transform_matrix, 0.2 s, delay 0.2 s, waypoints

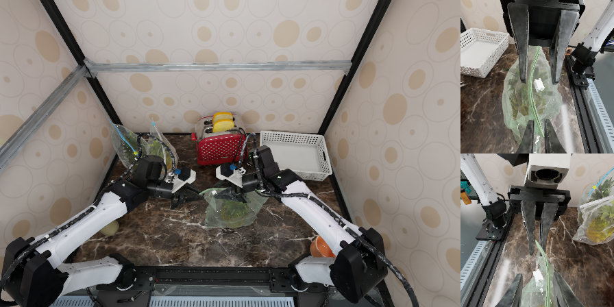R 218 -25 274, -5 92 -40, 100 6 0, 33. L 213 39 249, 2 -92 -39, -100 -5 8, 11. Camera -121 -71 878, 64 1 -77, 1 -100 -1
right matrix: -0.024 0.998 -0.053 0.218 0.397 0.058 0.916 -0.025 0.918 0.001 -0.398 0.274; gripper: 0.033
left matrix: 0.096 -0.995 0.017 0.213 -0.385 -0.053 -0.921 0.039 0.918 0.082 -0.388 0.249; gripper: 0.011

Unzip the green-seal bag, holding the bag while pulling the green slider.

right matrix: -0.015 0.999 -0.042 0.224 0.411 0.044 0.911 -0.021 0.912 -0.004 -0.411 0.267; gripper: 0.030
left matrix: 0.065 -0.997 0.034 0.217 -0.380 -0.056 -0.923 0.038 0.923 0.047 -0.383 0.253; gripper: 0.000
